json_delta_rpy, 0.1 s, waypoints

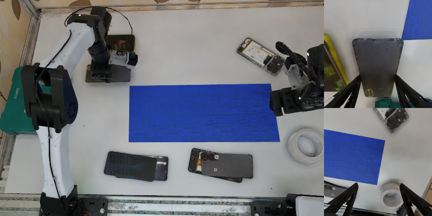R 300 -314 120, 24 4 -97, 18 -98 0, 92. L 456 245 33, -2 1 -100, -100 -2 2, 74. Camera -1 -5 847, 36 7 -93, 2 -100 -6

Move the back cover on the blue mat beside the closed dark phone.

{"right": {"position": {"x": 0.4, "y": -0.4, "z": -0.2}, "rotation": {"roll": 0.1, "pitch": 0.1, "yaw": 0.2}, "grip": 0.98}, "left": {"position": {"x": 15.6, "y": 18.4, "z": 2.0}, "rotation": {"roll": -0.7, "pitch": -1.4, "yaw": -0.6}, "grip": 0.74}}
